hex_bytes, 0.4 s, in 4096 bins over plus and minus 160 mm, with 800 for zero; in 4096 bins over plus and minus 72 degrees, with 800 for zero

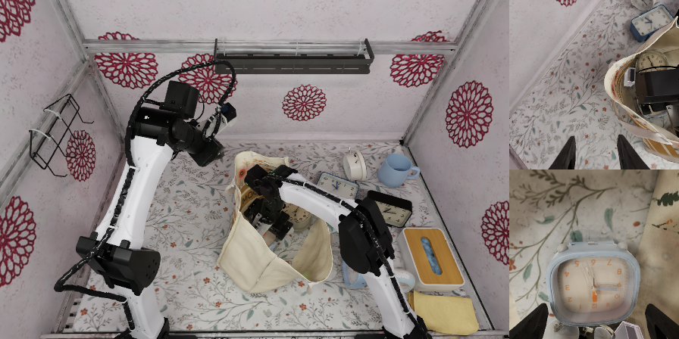R 37 831 448, -13 99 -5, -80 -7 59, 93. L -100 557 529, 35 80 49, 64 18 -75, 41. Camera 891, 0 77 64, 100 0 0

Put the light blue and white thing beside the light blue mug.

82B7E58AF8228108040008008008008008008008F2
